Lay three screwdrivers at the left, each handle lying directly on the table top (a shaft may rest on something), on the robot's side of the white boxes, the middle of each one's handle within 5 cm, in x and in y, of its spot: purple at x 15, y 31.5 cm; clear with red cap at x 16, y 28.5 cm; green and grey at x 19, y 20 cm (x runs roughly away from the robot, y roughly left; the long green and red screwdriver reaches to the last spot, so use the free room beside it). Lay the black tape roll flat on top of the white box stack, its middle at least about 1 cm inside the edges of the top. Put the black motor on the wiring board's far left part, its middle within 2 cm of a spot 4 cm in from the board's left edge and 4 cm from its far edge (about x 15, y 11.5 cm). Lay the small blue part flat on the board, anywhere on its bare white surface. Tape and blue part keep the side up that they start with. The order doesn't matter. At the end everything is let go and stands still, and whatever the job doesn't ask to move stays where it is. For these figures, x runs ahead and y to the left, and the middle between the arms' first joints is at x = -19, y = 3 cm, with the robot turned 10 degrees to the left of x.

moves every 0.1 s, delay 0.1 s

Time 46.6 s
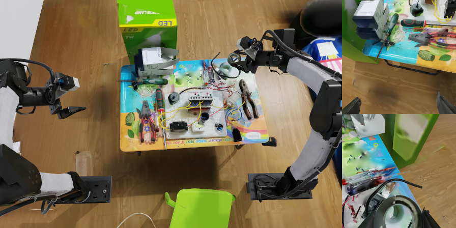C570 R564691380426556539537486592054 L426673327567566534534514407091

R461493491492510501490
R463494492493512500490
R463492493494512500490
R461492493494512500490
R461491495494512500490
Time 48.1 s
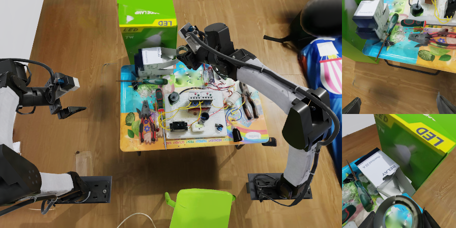C570 R510674374438557553563497578054 L426673327567566534534514407091

R457520506496513499490
R458521505496513498490
R461521505496512498490
R473521506498510498490
R480524508499508499490
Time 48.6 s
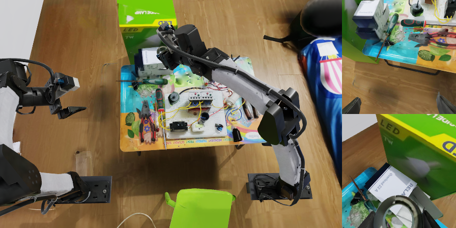C570 R493675374443559557571500570054 L426673327567566534534514407091

R485528509499507498490
R485531508498506497490
R485532504498504497490
R487531502498503497490
R490529502499502497490
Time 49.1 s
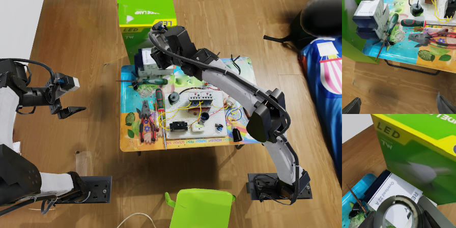C570 R488678377446559560575501566054 L426673327567566534534514407091

R491528503499502497490
R492529503499502497490
R491529503499502497490
R491529503499502497490
R492526502
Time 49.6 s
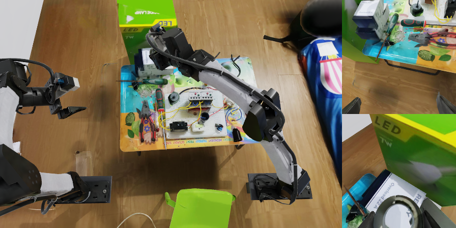C570 R487681378447560560575502566054 L426673327567566534534514407091

R494524500500501497490
R494522499
R494522499
R495524498499501497490
R495523498499501497490
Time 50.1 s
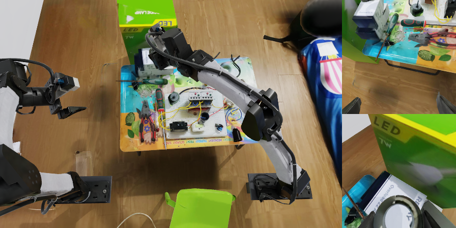C570 R486682379447559561576502565054 L426673327567566534534514407091

R496523498499501497490
R498519499498501497490
R500511500
R501503501
R501498501
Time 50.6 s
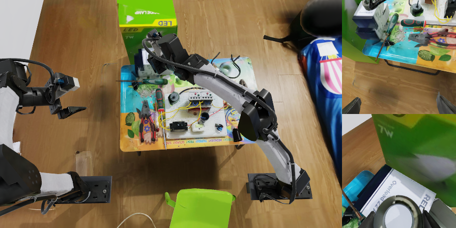C570 R485688378449561560576500565054 L426673327567566534534514407091

R501498501
R501498501
R501498501
R500498501
hold
hold
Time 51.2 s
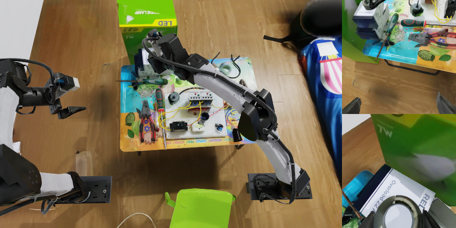C570 R485688378449561560576500565054 L426673327567566534534514407091

R500499501501500500518
R500499501501500500518
R500499501500500500512
hold
hold
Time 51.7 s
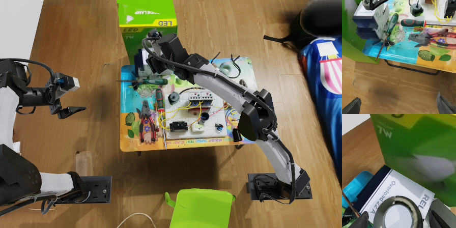C570 R485687378449561561576500564071 L426673327567566534534514407091

R501502500
R501490499501500501500
R501477499503499503500
R512464498503502504500
R522451497504505505500
R542456495501510504491
R559461497499515503491
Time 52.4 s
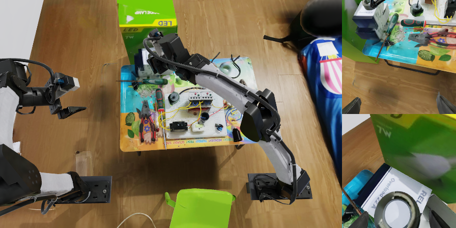C570 R488684376450561561578500563067 L426673327567566534534514407091

R573474500496520501489
R578485503495522500493
R577493501494522499490
R576496498493522499493
R573503497493522499489
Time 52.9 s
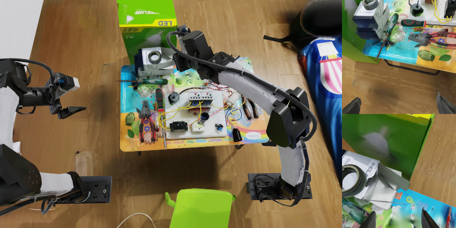C570 R516684376469569565591502541050 L426673327567566534534514407091

R570508498494523499492
R562520498494522499490
R555529498494522498493
R543525498495518499494
R533519500497515500500
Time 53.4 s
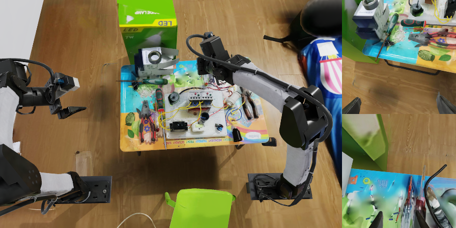C570 R537694375488577563598501518035 L426673327567566534534514407091

R524514500498511500500
R519514499498509499500
R516514498498506499500
R515516497498505498500
R514515497498504498500
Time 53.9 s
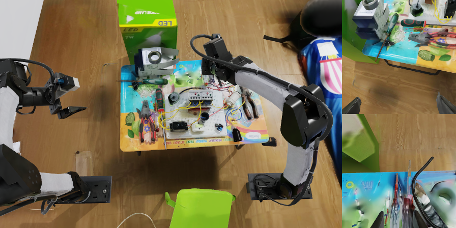C570 R542697376494577563600502508033 L426673327567566534534514407091

R512513497498503498500
R511511497498503498500
R511510497498503498500
R511510497498503498500
R510510497498502498500
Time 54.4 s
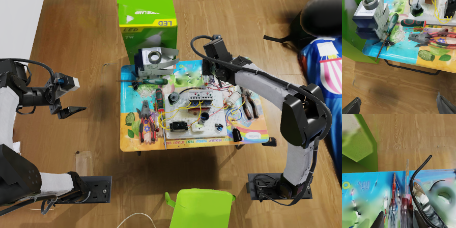C570 R543698376495578563600502506033 L426673327567566534534514407091

R509508497
R506505498
R502501499
hold
hold
